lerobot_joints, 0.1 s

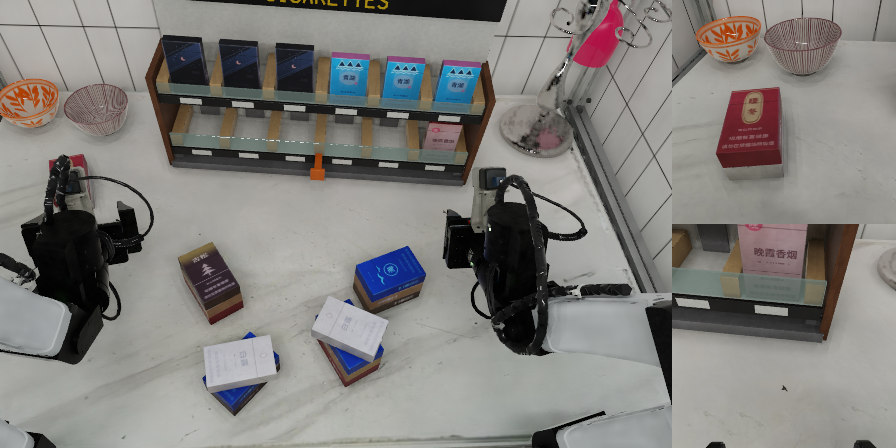R joints 15 79 20 36 14 3, 362 -251 106, 92 -1 -40, 1 -100 5, 53. L joints -10 91 18 56 -26 -3, 375 312 102, 92 28 -29, 26 -96 -10, 92. Camera -120 3 742, 59 -7 -80, -5 -100 5
{"right_j1.pos": 14.8, "right_j2.pos": 78.8, "right_j3.pos": 19.5, "right_j4.pos": 35.6, "right_j5.pos": 13.8, "right_j6.pos": 3.0, "right_grip.pos": 58, "left_j1.pos": -9.8, "left_j2.pos": 91.4, "left_j3.pos": 17.5, "left_j4.pos": 56.3, "left_j5.pos": -25.7, "left_j6.pos": -2.7, "left_grip.pos": 100}

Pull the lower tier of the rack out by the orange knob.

{"right_j1.pos": 28.6, "right_j2.pos": 87.2, "right_j3.pos": 36.9, "right_j4.pos": 16.1, "right_j5.pos": 28.6, "right_j6.pos": 15.5, "right_grip.pos": 57, "left_j1.pos": -9.8, "left_j2.pos": 91.4, "left_j3.pos": 17.5, "left_j4.pos": 56.3, "left_j5.pos": -25.7, "left_j6.pos": -2.7, "left_grip.pos": 100}
